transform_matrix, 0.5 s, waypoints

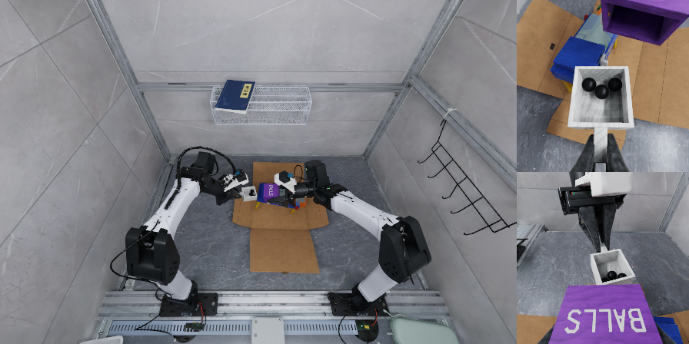R 331 11 226, 8 95 -31, 100 -6 7, 58. L 338 137 203, 19 -68 -71, -97 -23 -4, 9. Camera -114 64 889, 64 -1 -77, 0 -100 1
right matrix: -0.044 0.996 0.081 0.331 0.318 -0.063 0.946 0.011 0.947 0.068 -0.314 0.226; gripper: 0.058
left matrix: 0.139 -0.973 0.187 0.338 -0.701 -0.229 -0.675 0.137 0.700 -0.037 -0.714 0.203; gripper: 0.009

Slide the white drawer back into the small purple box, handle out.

right matrix: -0.049 0.994 0.095 0.333 0.326 -0.074 0.942 0.011 0.944 0.077 -0.321 0.222; gripper: 0.047
left matrix: 0.116 -0.977 0.177 0.333 -0.659 -0.209 -0.722 0.128 0.743 -0.033 -0.669 0.217; gripper: 0.000
